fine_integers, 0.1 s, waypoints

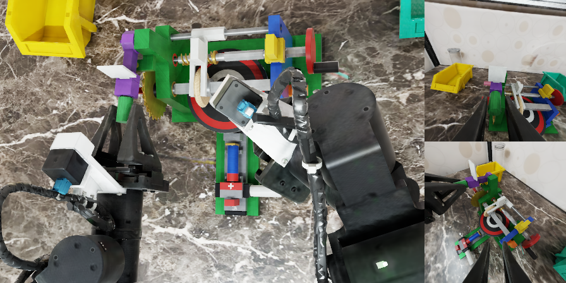R 363 -75 176, 47 67 -58, 82 -57 0, 22. L 365 96 173, 99 2 -10, 2 -100 8, 30. Camera 299 -189 692, 7 32 -95, 3 -95 -32
36324,-7502,17630,-21803,-11468,-11346,2155,36459,9604,17345,22959,1137,20743,2968

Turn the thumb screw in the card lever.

36335,-7535,17641,-21816,-11448,-11350,2307,36459,9626,17096,17878,8535,16267,3102
